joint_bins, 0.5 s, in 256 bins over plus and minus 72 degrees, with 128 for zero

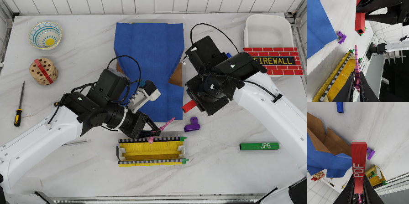R joints 32 95 87 -69 -1 85, 298 -119 167, 19 13 -97, -78 -58 -23, 19. L joints -36 87 60 -33 46 -13, 211 1 156, -15 -79 -60, -53 -44 72, 14. Camera -7 6 846, 40 0 -91, -1 -100 0

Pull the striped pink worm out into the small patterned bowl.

128 128 128 128 128 128 0 128 128 128 128 128 128 24
